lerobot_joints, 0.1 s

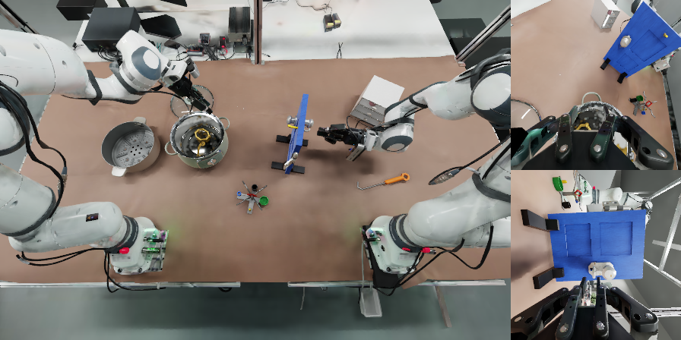R joints -7 28 6 -144 100 93 98, 422 -264 144, 20 98 0, 1 0 100, 22. L joints 10 12 -31 -123 -41 131 71, 499 225 209, -14 -59 -80, -87 -32 39, 56. Camera -51 22 935, 35 1 -94, 0 -100 -1
{"right_j1.pos": -7.3, "right_j2.pos": 28.3, "right_j3.pos": 5.7, "right_j4.pos": -143.9, "right_j5.pos": 100.2, "right_j6.pos": 93.4, "right_j7.pos": 97.6, "right_grip.pos": 26, "left_j1.pos": 9.9, "left_j2.pos": 12.4, "left_j3.pos": -31.0, "left_j4.pos": -122.5, "left_j5.pos": -40.9, "left_j6.pos": 131.0, "left_j7.pos": 71.5, "left_grip.pos": 65}

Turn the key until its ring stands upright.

{"right_j1.pos": -7.3, "right_j2.pos": 28.3, "right_j3.pos": 5.7, "right_j4.pos": -143.9, "right_j5.pos": 100.2, "right_j6.pos": 93.4, "right_j7.pos": 97.6, "right_grip.pos": 25, "left_j1.pos": 2.7, "left_j2.pos": 20.1, "left_j3.pos": -28.2, "left_j4.pos": -116.8, "left_j5.pos": -51.2, "left_j6.pos": 129.8, "left_j7.pos": 84.8, "left_grip.pos": 66}
